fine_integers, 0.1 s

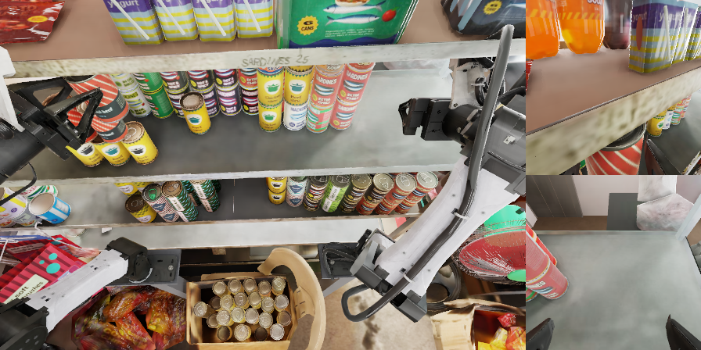R 191 -355 429, 83 1 -55, 0 -100 -3, 92. L 146 212 547, 82 -57 0, -57 -82 1, 51. Camera -165 -45 839, 48 1 -88, -3 -100 -2
19084,-35500,42850,-27498,225,-14716,9180,14634,21198,54677,18760,-5820,18644,5075

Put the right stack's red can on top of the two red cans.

19080,-35497,42849,-27499,222,-14716,9180,15856,24061,54605,19841,-4285,19707,4012
